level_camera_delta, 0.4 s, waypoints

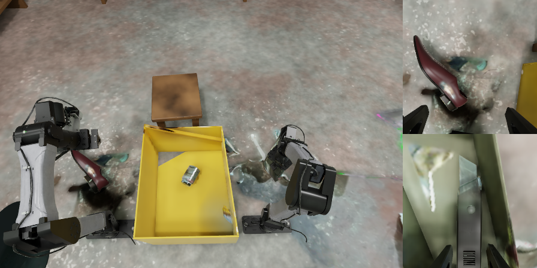R 369 911 366, 18 97 13, 64 -2 -77, 40. L -428 666 345, -6 92 39, 99 0 15, 92. Camera 945, 0 87 50, 100 0 0

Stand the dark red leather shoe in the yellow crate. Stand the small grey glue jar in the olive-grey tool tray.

R448403504494443488499 L437594499498436514500
